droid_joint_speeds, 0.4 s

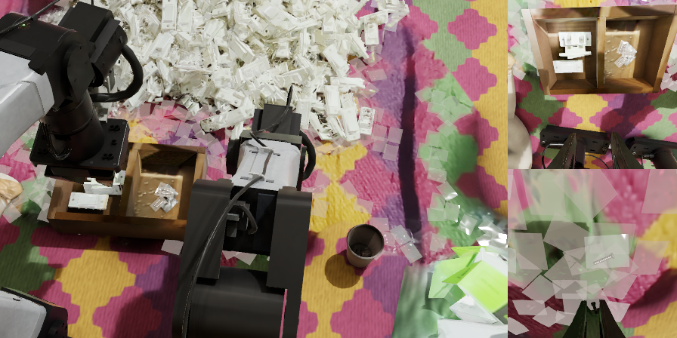R joints 9 94 47 -44 0 7, 243 -96 13, -2 0 -100, 3 -100 0, 13. L joints -3 77 68 -81 0 -15, 209 119 163, -2 0 -100, 20 -98 0, 34. Camera -86 -175 870, 45 13 -88, 28 -96 0

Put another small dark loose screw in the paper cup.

[0.00, -0.02, 0.01, 0.00, 0.00, -0.01, 1.00, 0.00, 0.00, 0.00, 0.00, 0.00, 0.00, 0.62]
